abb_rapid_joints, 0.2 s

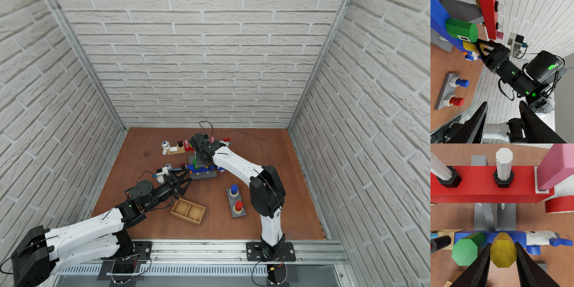R joints 43 110 95 -50 17 31, 373 -27 146, 49 7 -87, 14 -99 0, 36. L joints -49 55 24 26 -1 -103, 230 43 240, 67 -74 -8, 21 9 97, 48. Camera -140 -73 889, 64 1 -77, 1 -100 0
T_ROB_R: MoveAbsJ [43.3,109.9,94.7,-50.0,17.0,30.6], vmax, fine, tool0;
T_ROB_R: g_MoveTo 35.6;
T_ROB_L: MoveAbsJ [-49.0,55.2,24.0,26.0,-1.5,-102.7], vmax, fine, tool0;
T_ROB_L: g_MoveTo 48.5;

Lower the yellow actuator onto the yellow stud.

T_ROB_R: MoveAbsJ [43.3,110.1,94.2,-49.5,17.1,30.5], vmax, fine, tool0;
T_ROB_R: g_MoveTo 0.0;
T_ROB_L: g_MoveTo 49.5;
